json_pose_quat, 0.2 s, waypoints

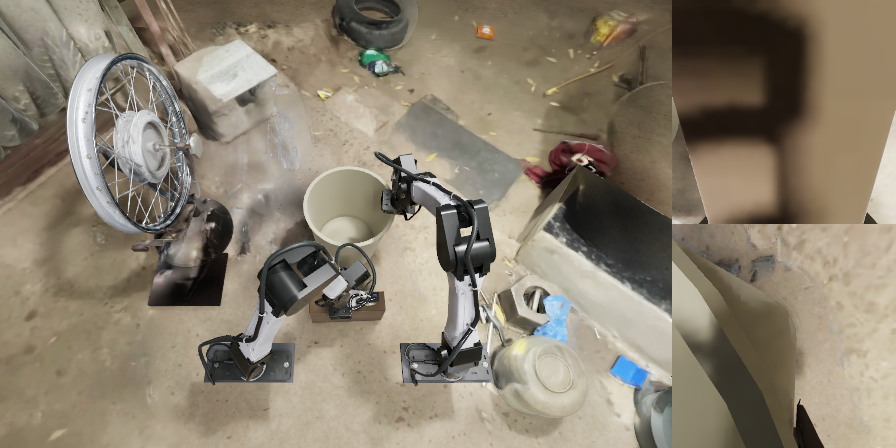R 462 -132 253, 27 19 -95, -3 -98 -20, 13. L 191 20 129, 6 -9 -99, -100 -4 -6, 61. Camera -98 26 1213, 47 1 -88, 0 -100 -1
{"right": {"position": [0.462, -0.132, 0.253], "rotation": [0.098, -0.986, 0.028, -0.132], "gripper": 0.013}, "left": {"position": [0.191, 0.020, 0.129], "rotation": [0.013, 0.718, -0.694, 0.053], "gripper": 0.061}}

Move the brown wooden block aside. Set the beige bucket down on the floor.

{"right": {"position": [0.457, -0.131, 0.252], "rotation": [0.095, -0.987, 0.015, -0.126], "gripper": 0.000}, "left": {"position": [0.176, 0.016, 0.130], "rotation": [0.043, 0.710, -0.701, 0.042], "gripper": 0.020}}
